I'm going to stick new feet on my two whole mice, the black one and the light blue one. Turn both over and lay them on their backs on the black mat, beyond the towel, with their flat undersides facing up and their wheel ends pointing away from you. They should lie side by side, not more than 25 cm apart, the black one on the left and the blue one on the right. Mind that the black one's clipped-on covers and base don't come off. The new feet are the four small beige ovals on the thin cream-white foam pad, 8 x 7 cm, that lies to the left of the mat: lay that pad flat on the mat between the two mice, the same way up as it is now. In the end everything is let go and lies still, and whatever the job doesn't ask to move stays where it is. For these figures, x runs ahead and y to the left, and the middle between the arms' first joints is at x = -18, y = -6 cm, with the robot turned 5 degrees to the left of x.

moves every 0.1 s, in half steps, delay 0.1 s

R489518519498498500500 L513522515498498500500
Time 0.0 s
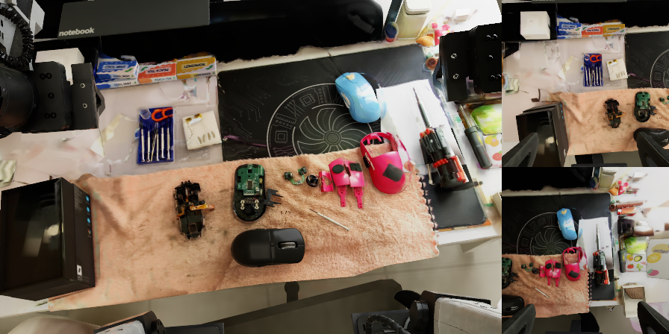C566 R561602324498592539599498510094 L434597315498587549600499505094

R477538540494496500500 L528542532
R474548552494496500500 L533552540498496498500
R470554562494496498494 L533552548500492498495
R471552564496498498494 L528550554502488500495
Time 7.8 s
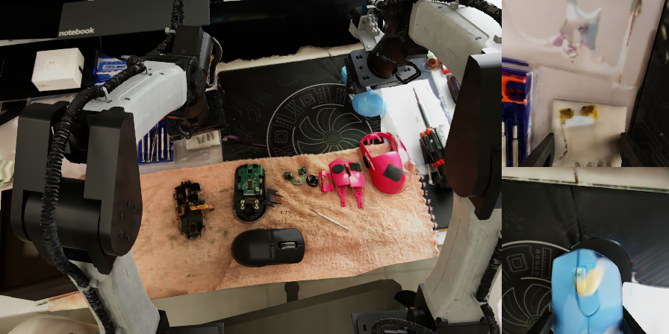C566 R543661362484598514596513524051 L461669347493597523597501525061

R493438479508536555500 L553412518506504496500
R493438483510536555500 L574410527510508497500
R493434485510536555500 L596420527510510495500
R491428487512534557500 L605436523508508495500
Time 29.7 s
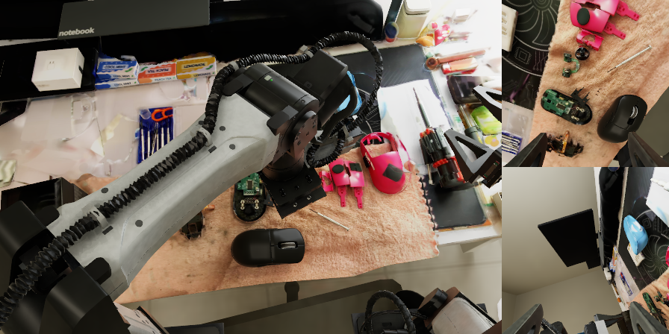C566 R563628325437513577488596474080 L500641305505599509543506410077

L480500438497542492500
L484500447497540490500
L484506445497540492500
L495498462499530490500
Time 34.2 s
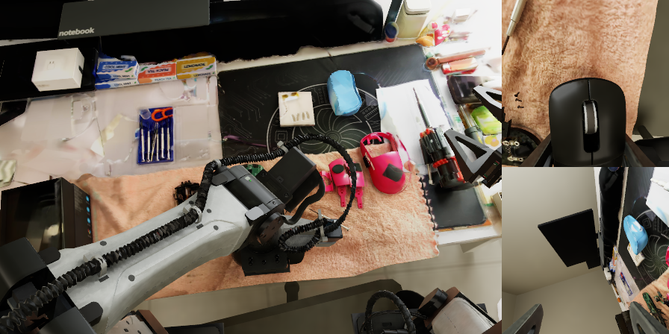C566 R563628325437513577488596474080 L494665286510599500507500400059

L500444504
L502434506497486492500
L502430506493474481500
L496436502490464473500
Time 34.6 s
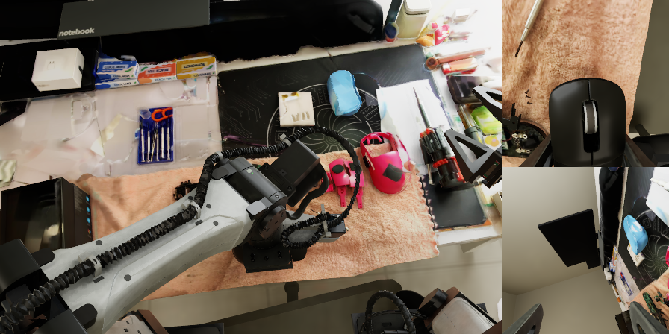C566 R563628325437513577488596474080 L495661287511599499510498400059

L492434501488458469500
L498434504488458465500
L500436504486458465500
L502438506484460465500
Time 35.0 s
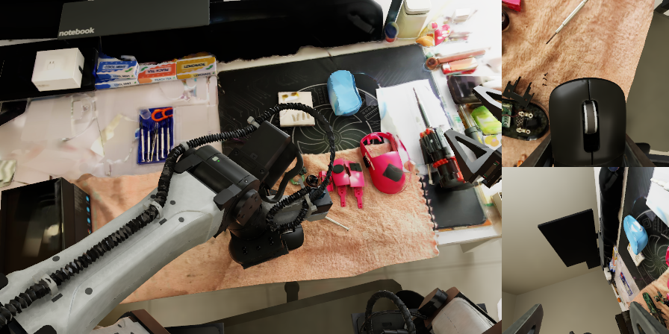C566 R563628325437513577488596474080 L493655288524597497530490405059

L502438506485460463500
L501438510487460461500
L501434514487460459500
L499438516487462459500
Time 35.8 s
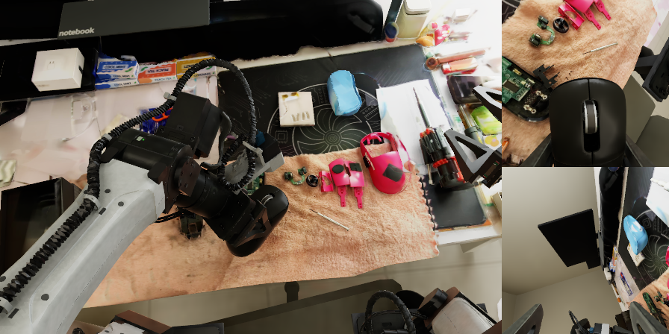C566 R563628325437513577488596474080 L489646294553585497561460431059

R472502502500492500500 L496442528487466457500
R454502501500486500500 L496444532485468457500
R442502502502482498500 L493446538485468455500
R434500501502480496500 L493450544483470455500
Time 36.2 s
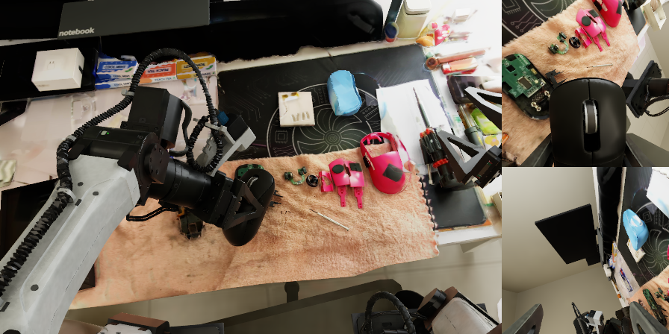C566 R560629325434513574487595472080 L485642299567575502565444449059

R430496501504478496500 L492448550483470453500
R428496503504478494500 L492446556485470453500
R428498503506480494500 L492446560487470453500
R427498505506480494500 L491448566487470453500
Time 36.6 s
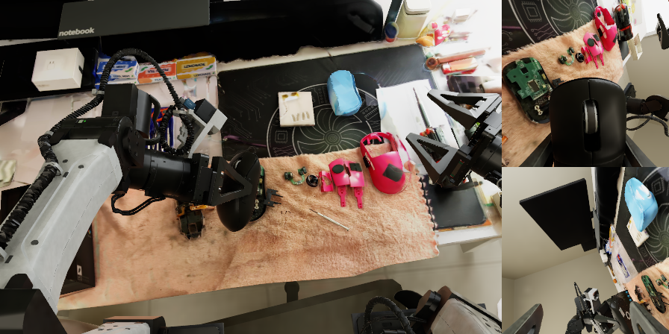C566 R548630325424513563491595470080 L482641305578562506561427470059

R429498505506482496500 L491448570489470453500
R431492507508482497500 L491450576489470451500
R433496509506482496500 L491448578489470451500
R433498511506482498500 L492448582489472451500
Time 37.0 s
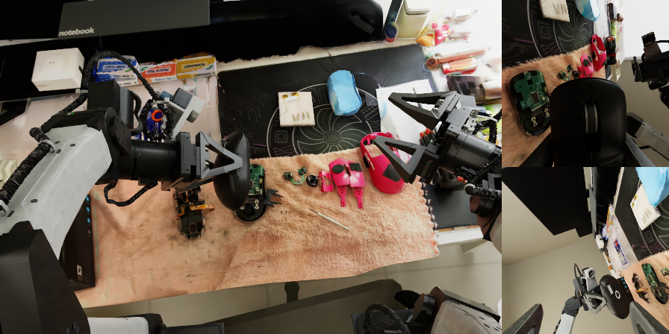C566 R535631324415512552495595470080 L479640313586549513550414491059

R433502511504484498500 L494448584489472451500
R431500511506484498505 L500448582491474453500
R431500511506484498505 L502450580491474455500
R431500513506484498500 L507458565491478457500
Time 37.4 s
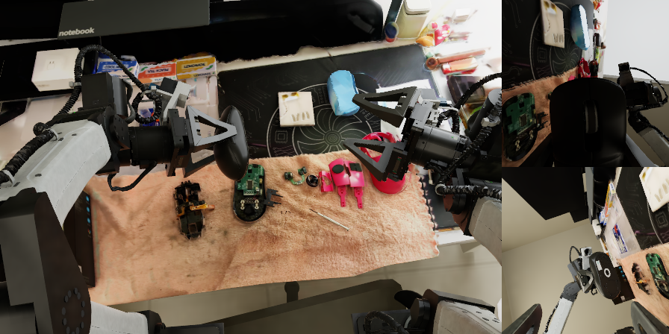C566 R524631324409511540498595469083 L478638324591534524533406508059

R433498513508484501500 L512464555489482461500
R457490515510492499500 L509464541498490472500
R461484517512494499500 L513458537504494476500
R461480519514494499500 L516460531505496480500
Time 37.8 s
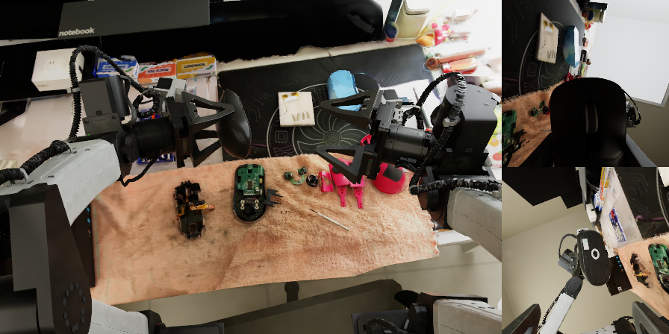C566 R514634323405511529501594467084 L479638331592523533516404522059

R454482521512490501500 L518466525505496480500
R468478524512496501500 L513470517507498486500
R474474524514498501500 L513468515509498489500
R476472522514498499500 L513468515509496491500
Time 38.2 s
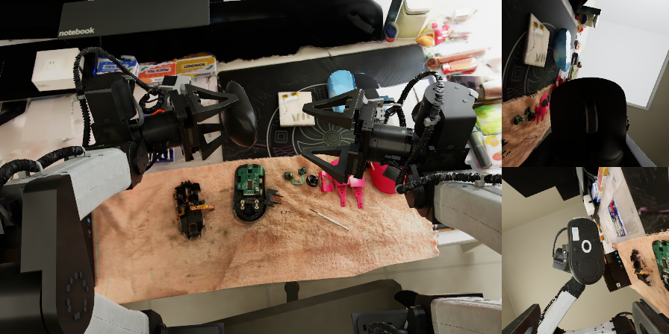C566 R508635323403511523502594466084 L481636335592517535507404527059

R474476522514498499500 L515474515509496491500
R476478522512498499500 L513480515507496492500
R477482520512498501500 L511478517509494493500
R477482520512498501500 L511476519510492495500
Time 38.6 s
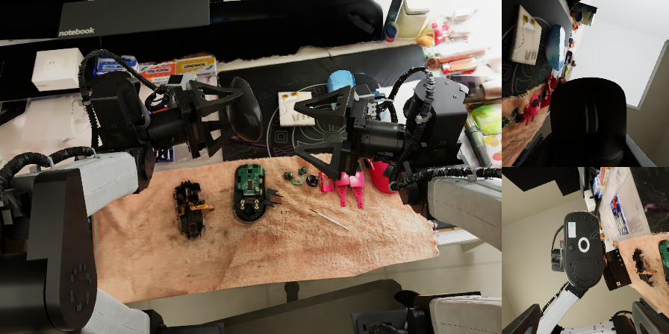C566 R505635323402510520504595468084 L484635336593513535502405531059

R477480520512498501500 L511478517510492495500
R480476521512500501500 L507480515512492497500
R486476521512502501500 L501480512514492499500
R491478519512504501500 L497482512514494501500
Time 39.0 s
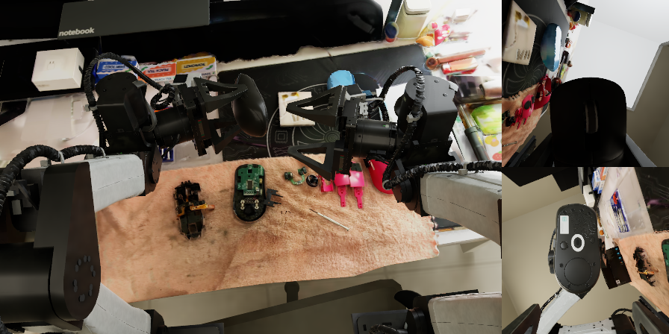C566 R503635323402510517504595468084 L486635337593511536498406533059

R493480520512504499500 L497482510516494501500
R493480520512504499500 L497484510516496503500
R493480520510504499500 L497484508516496503500
R495484516508504499500 L498486506514496503500
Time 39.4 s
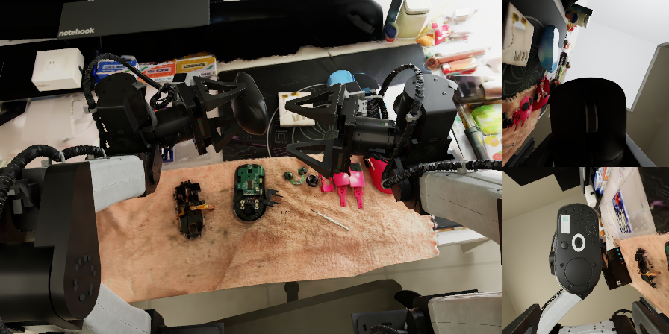C566 R502634324402509517504595469084 L486634337592510537497405532059

R499492510506502500500 L498488506512498503500
R500496504 L500490502510498503500
L500492500506500502500
L500494500
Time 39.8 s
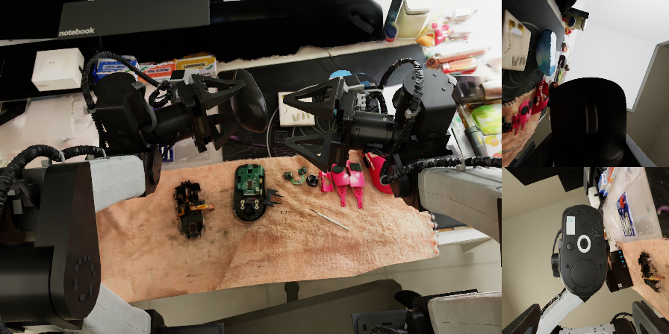C566 R502633326402509518504596472084 L485633338592509539497404529059

L500494498
L500494498
L500494498
L500494498
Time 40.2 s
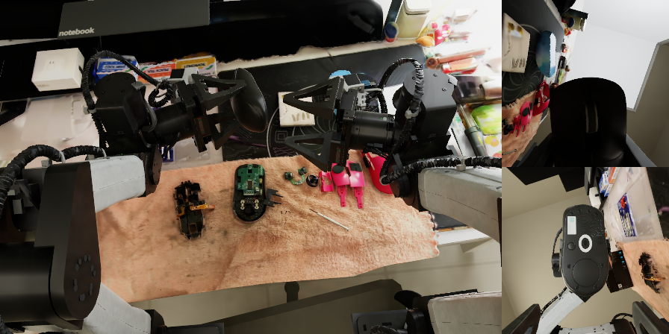C566 R502632326402509518503596473084 L485633338592509539498404527059

L500494498
L500494498
L500494500
hold
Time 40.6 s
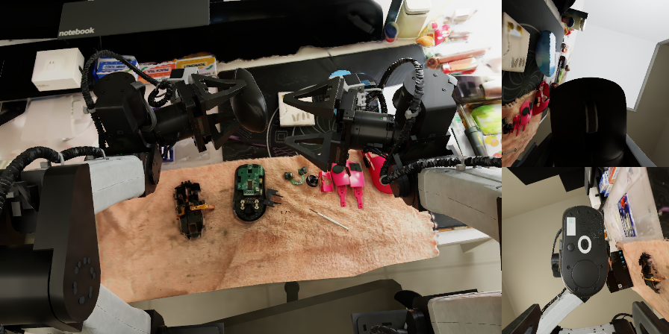C566 R502632326402509518503596473084 L485633338592509539498404527059

hold
hold
hold
hold
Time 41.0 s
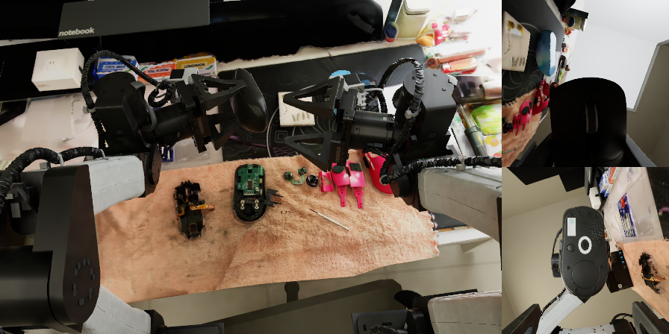C566 R502632326402509518503596473084 L485633338592510539498404528059

R473502508
R445504514
R428504519
R430502523
R446498524502508500500
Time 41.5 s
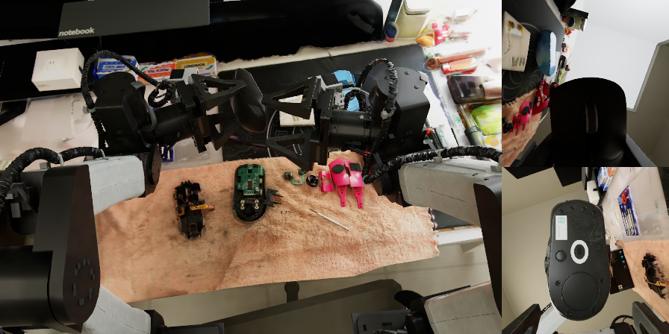C566 R493634326401509514505596472084 L485633338592510539498404528059

R458498523502508500500
R477498516502508500495
R491498513502506500495
R499498508502506500493
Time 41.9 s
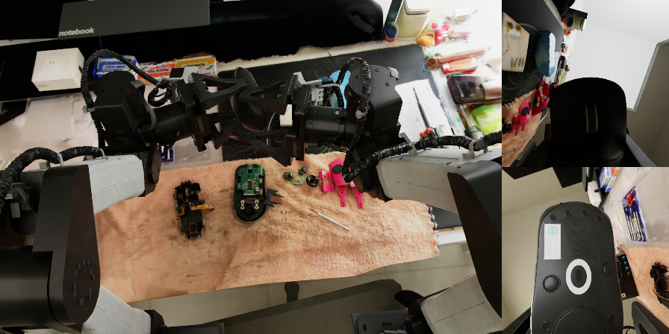C566 R486634329402510516505596472082 L485633338592509539498404528059

R500498504502504500493
R500498502500502500493
R500498500500500500493
R500498500500500500493
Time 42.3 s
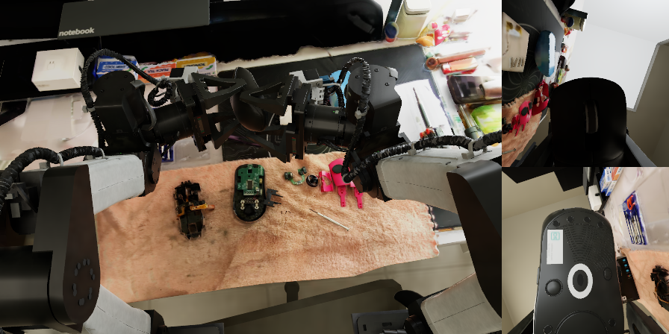C566 R486634330402510518505596472072 L485633338592509539498404528059

R500498500500500500493
R500500498500500500493
R500502498498500500493
R500504498498500500493
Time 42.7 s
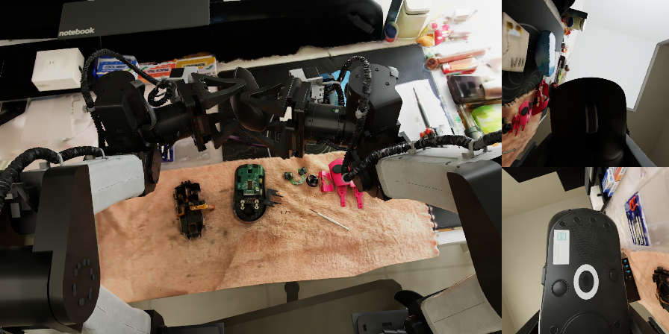C566 R486633330402509518504596474063 L485633338592510539498404528059

R500506496498500500493
R500506496498500500495
R500506496498500500495
R500506496498500500506 L500500500502500498526
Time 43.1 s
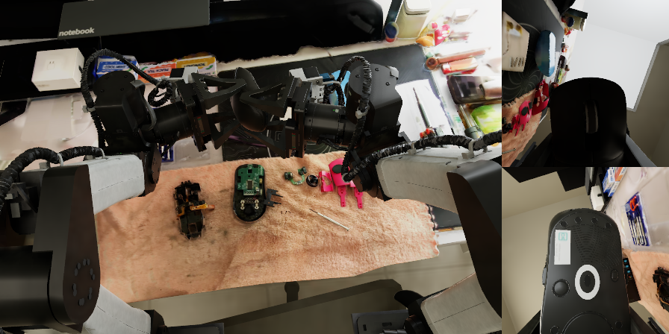C566 R486633330402509518504596474061 L485633338592510539498404528059

R500506498 L500500500502500498526
R500504498 L500502500500500500516
R502504498 L500506498
R502504498 L500508500
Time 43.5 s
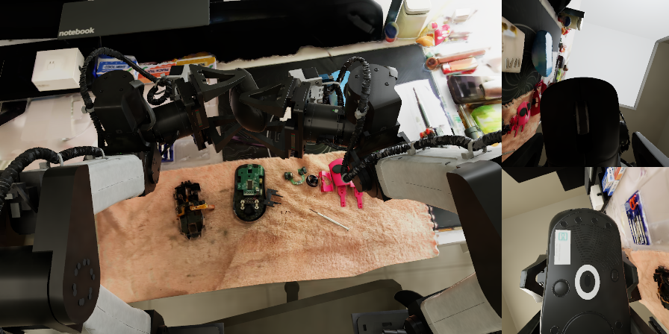C566 R486633330402509518504596473061 L485632338592508539498403525085

R502504498 L500508498
R514504499503502492500 L471506488496498500500
R528500500503504488500 L443502478
R528498500505504486500 L448500476496496500500
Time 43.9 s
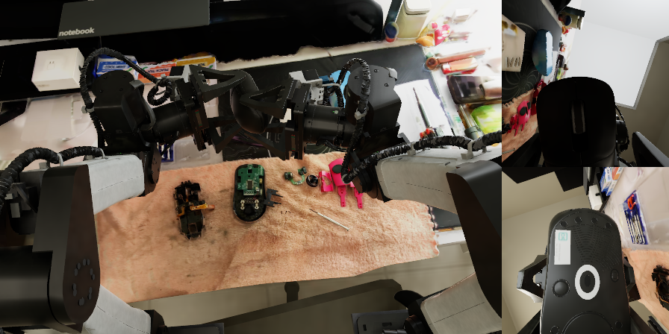C566 R486634330402511518505596471061 L484632338592508538498404526085

R528490504512506479500 L436496469498486502500
R524492508514506471500 L437496461496478502500
R519492511514506471500 L441504460494478502500
R519484521518508467500 L430502465494472502500
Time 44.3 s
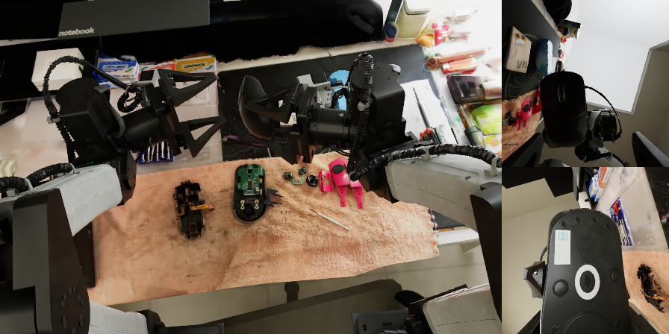C566 R489636329404520520514595471061 L474628335588508547496403525085

R516484525521508463500 L428502469492470501500
R514482523518506465500 L438506472490472501500
R510484523521504461500 L438504474490472501500
R508488523521504455500 L438506476490472501500
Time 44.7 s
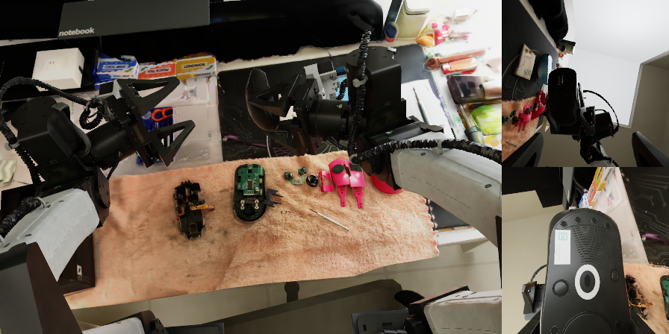C566 R492637333410535526528593474061 L462624331580508559493403523085

R504490524522502449500 L437510478488472499500
R502490524522502447500 L443512480488474499500
R504496526522500445500 L469520486488482499500
R506508526520500443500 L485526489488490497500
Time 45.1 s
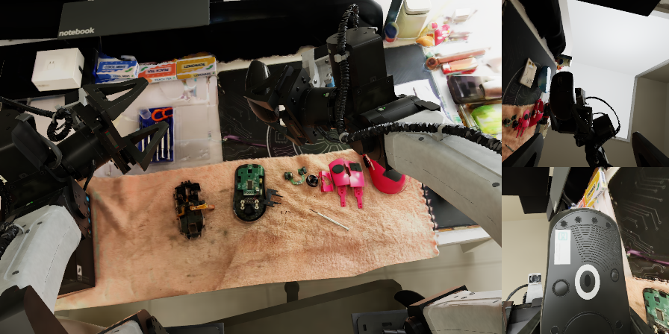C566 R492637337420551531548586481061 L453620329572509569491403522085

R506518528516500443500 L495528492490494499500
R506524528514500441500 L496528494492494499500
R504524526514498441500 L494526496494494500500
R504520526516496441500 L494524496494494500500
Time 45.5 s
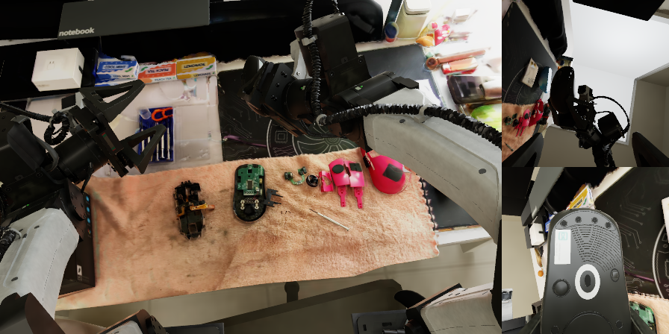C566 R491641340436568535568572486061 L452621328572510569490403524085

R506520526516494443500 L494520496496494500500
R508520527516494443500 L496512500
R508522525514494443500 L498506500
R508522523514494441500
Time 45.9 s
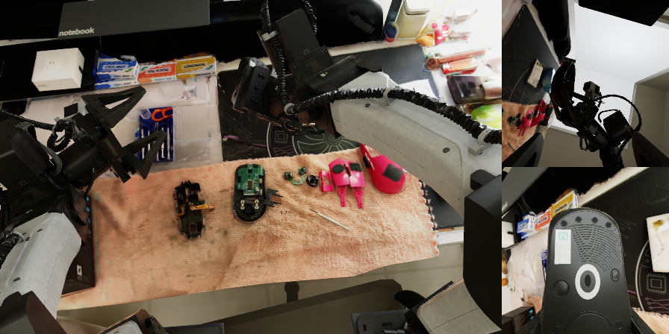C566 R490645343454580537585552492061 L452624327570511571489404526085

R508522523514492441500
R511522521514492441500
R513522521514492441500
R513524519512490441500
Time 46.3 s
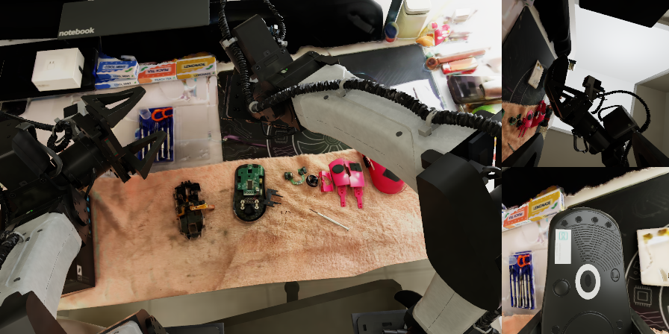C566 R489651346474588540596529499061 L452624327570512571489404527085

R513530519512490445500
R513538517510492449500
R515542513509494463500
R513536513506498474500
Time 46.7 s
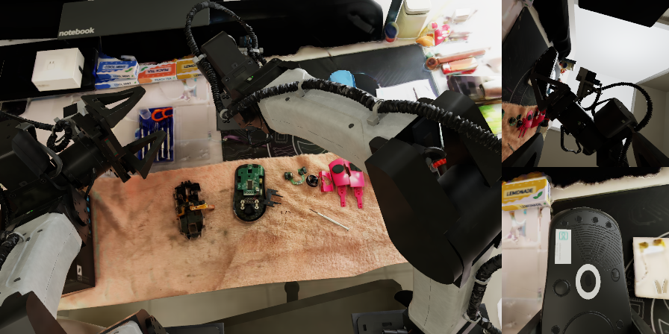C566 R488658347492590543600506505061 L452624328569511571489404526085

R511526515505498484500
R507522515507500490500
R505518512505500492500
R507518509505500492500
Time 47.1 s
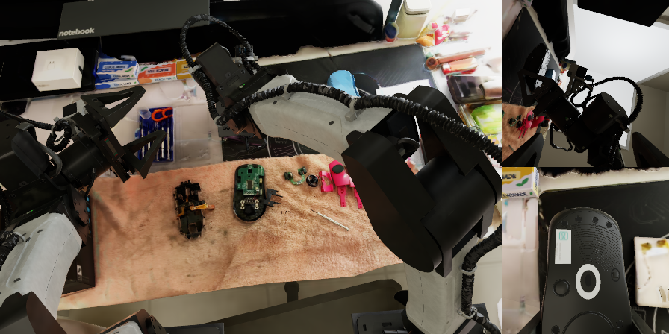C566 R489663348497590544600500505061 L452624328569511571490404525085

R508520507502498494500
R508522505502498494500
R508524505503498492500
R508524505503498492500
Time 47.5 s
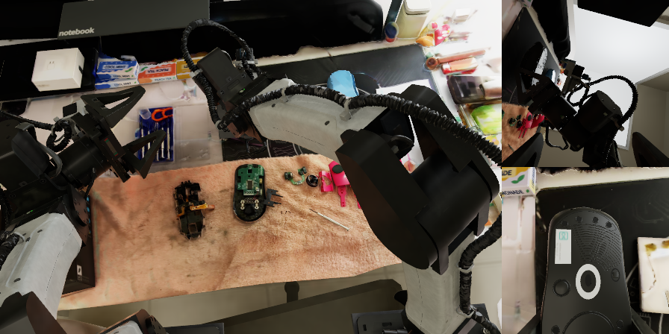C566 R489665349497590544600500505061 L452624328569511571490404525085

R508520505502498494500
R508514503502500494500
R508508505502500494500
R506506504502500494500
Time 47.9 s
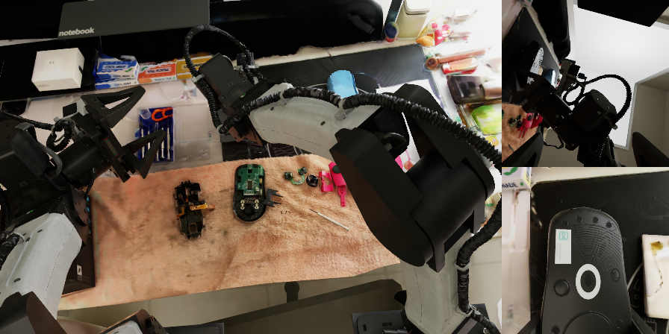C566 R489667349497590544600500505061 L452624328569511571490404525085

R508506503501500492500
R508506503501500492500
R508504503500498494500
R506504502
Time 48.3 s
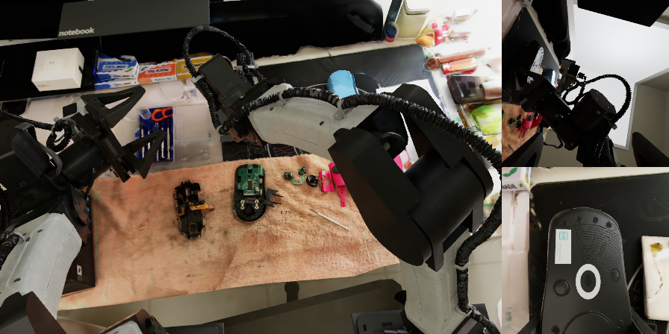C566 R489668349498589545600499505061 L452624328569511571490404525085

R504504500
R504504500
R504504500
R504504498
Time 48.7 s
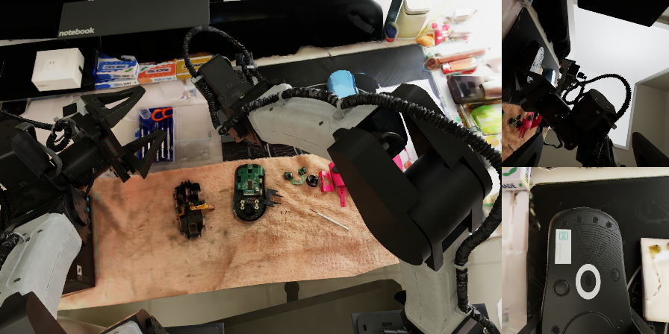C566 R489668349499589546600498506061 L452624328569511571490404526085

R502502498
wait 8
R500502498498500500521
R500502498498500500521
R500500498500500500514
